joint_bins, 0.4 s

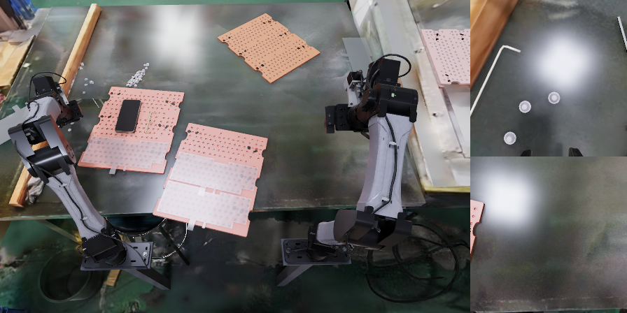R joints -14 76 99 -85 -5 -12, 273 -358 307, 47 -1 -88, -1 -100 0, 92. L joints 26 127 102 -32 2 0, 501 550 66, 48 21 -85, 41 -91 1, 25. Camera -194 -45 932, 51 -2 -86, -2 -100 1

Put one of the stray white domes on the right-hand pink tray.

128 128 128 128 128 128 255 128 130 130 129 128 128 70
